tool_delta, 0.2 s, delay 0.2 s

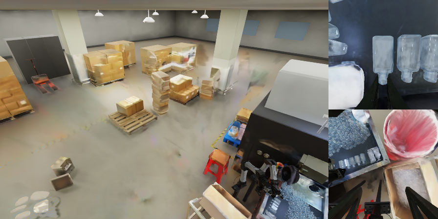R 1125 1768 973, 19 88 -43, -91 -1 -42, 92. L 1430 2060 1089, 22 94 -26, -76 0 -65, 17. Camera 2077, 0 54 84, 100 0 0

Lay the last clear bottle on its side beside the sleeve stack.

R500500500500500500501 L501500499500500499522
